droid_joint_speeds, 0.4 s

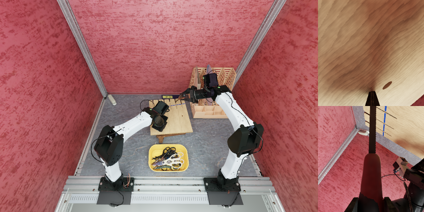R joints 12 107 108 -49 -50 100, 427 -81 304, 26 83 -49, -83 -7 -56, 29. L joints -38 102 81 -45 4 -96, 323 28 134, 27 -32 -91, 77 -49 40, 0. Camera -121 62 885, 63 0 -77, 0 -100 0

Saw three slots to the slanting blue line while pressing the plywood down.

[0.00, 0.07, 0.00, 0.07, -0.01, 0.00, 1.00, 0.00, 0.00, 0.01, 0.00, -0.01, -0.02, 1.00]
